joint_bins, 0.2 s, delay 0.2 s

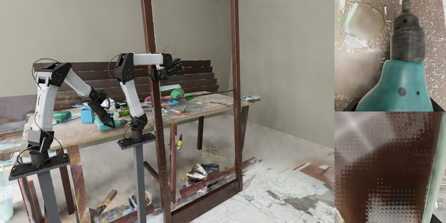R joints -84 74 74 -70 -75 -65, 187 -434 318, 97 1 -24, 0 -100 -7, 62. L joints -50 111 68 -21 20 38, 239 -151 28, 1 -54 -84, -100 3 -3, 70. Camera -847 123 444, 81 -51 -30, -54 -84 0

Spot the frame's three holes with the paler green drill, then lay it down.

128 128 128 128 128 128 77 128 128 128 128 127 128 128
